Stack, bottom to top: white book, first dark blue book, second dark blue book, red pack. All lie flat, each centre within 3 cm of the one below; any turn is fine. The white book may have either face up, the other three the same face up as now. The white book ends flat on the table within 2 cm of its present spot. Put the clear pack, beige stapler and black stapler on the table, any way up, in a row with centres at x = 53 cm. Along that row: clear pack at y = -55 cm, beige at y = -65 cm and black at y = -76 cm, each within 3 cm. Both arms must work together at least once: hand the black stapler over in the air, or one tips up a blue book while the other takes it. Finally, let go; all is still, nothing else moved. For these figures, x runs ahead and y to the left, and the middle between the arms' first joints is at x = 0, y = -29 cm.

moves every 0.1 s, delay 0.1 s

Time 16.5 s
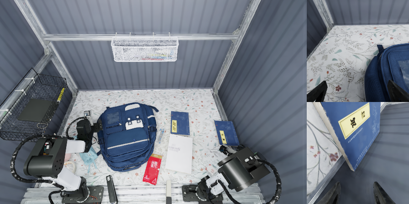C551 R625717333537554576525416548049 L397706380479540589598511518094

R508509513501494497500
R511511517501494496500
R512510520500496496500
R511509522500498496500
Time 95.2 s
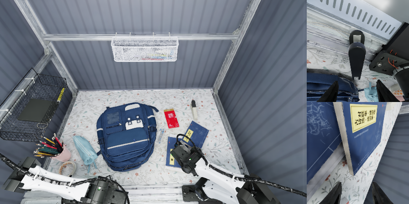C551 R560713327549564559549424542045 L445707277491598519409499459059

hold
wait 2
R497501506502499501500
R495501512504498502500
R496504515505497502500
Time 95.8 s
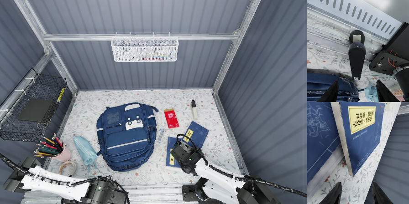C551 R560713328548563561550424540045 L445707277491598519409499459059

R499506517505497501500
R501508515503497500500
R501508515502496500500
R500508514501496500500
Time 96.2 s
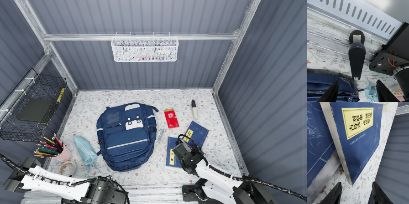C551 R562716331548561563550422537045 L445707277491598519409499459059

R499509514500495500500
R499509514499495501500
R499508515498494502500
R499505515499495502500
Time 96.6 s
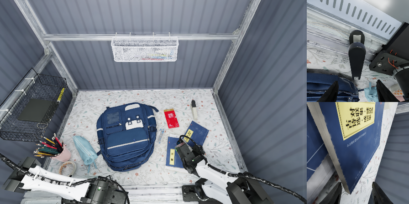C551 R566718333550560562549421537045 L445707277491598519409499459059

R500504515499495502500
R501505510498496501500
R502506505497498501500
R498505504497497502500
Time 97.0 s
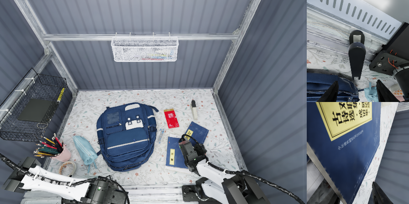C551 R569719335551560561548421537045 L445707277491598519409499459059

R496504503497497502500
R494503504498496502490
R493503504499496502490
R493503504499496503495
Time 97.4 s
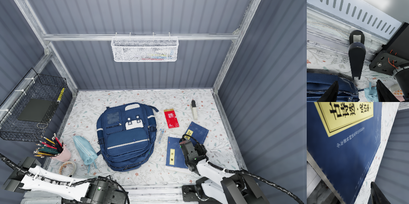C551 R569720335552561560548421538036 L445707277491598519409499459059

R493503504499496503500
R495502503499497502500
R497501502
R506486504504501490494
